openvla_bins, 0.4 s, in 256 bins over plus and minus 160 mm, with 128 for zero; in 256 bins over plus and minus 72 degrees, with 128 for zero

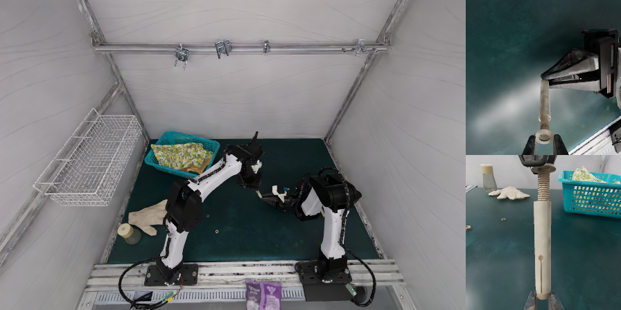R 145 205 909, -99 -5 16, 14 -79 60, 10. L 97 144 834, 35 60 72, 87 7 -49, 14. Camera 882, 1 -65 -76

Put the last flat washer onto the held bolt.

128 128 128 128 128 128 0 129 130 130 128 128 128 0
